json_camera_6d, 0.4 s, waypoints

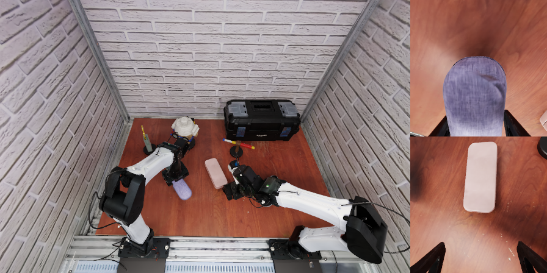R 124 225 835, -36 17 92, 89 -24 39, 86. L -134 209 881, -2 62 78, 82 -44 37, 58. Camera 900, 2 -62 -78
{"right": {"position": [0.124, 0.225, 0.835], "rotation": [-0.285, -0.957, 0.063, 0.890, -0.239, 0.388], "gripper": 0.086}, "left": {"position": [-0.134, 0.209, 0.881], "rotation": [-0.570, -0.650, 0.502, 0.821, -0.436, 0.368], "gripper": 0.058}}

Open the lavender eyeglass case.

{"right": {"position": [0.003, 0.241, 0.829], "rotation": [-0.201, -0.885, -0.420, 0.864, -0.362, 0.349], "gripper": 0.086}, "left": {"position": [-0.136, 0.223, 0.903], "rotation": [-0.565, -0.655, 0.501, 0.824, -0.433, 0.365], "gripper": 0.045}}
